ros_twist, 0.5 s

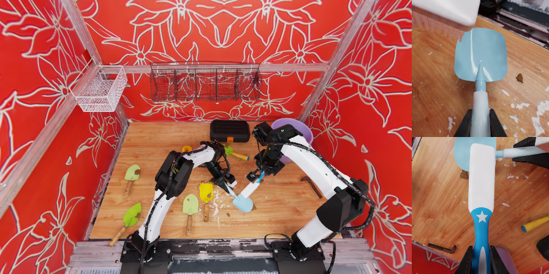R 257 -182 204, 1 -1 -100, 77 63 0, 21. L 246 -46 60, -56 -56 -61, -65 75 -9, 20. Camera -129 63 894, 64 0 -77, -1 -100 0

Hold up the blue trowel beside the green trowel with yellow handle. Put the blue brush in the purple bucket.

right_twist: {linear: {x: -0.001, y: 0.000, z: 0.000}, angular: {x: 0.00, y: 0.00, z: 0.00}}
right_gripper: {position: 0.000}
left_twist: {linear: {x: 0.000, y: 0.001, z: 0.004}, angular: {x: 0.00, y: -0.01, z: 0.00}}
left_gripper: {position: 0.000}
